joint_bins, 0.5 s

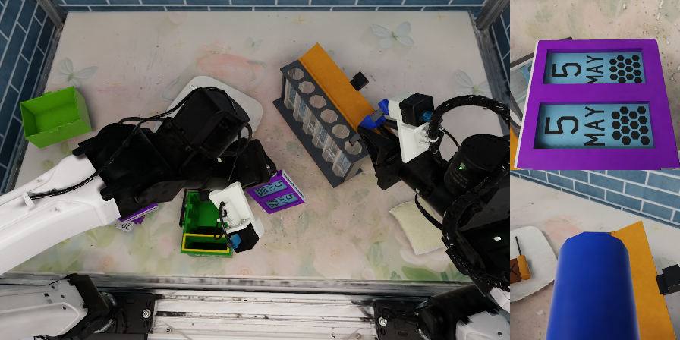R joints 17 47 24 6 -14 -6, 291 -173 216, 81 51 -29, 54 -84 3, 25. L joints -49 79 65 -40 8 115, 218 17 186, 26 -51 -82, -14 82 -56, 60. Camera 14 -2 709, 38 3 -93, 3 -100 -3

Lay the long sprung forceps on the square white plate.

127 128 128 129 126 128 68 93 118 139 75 60 131 53
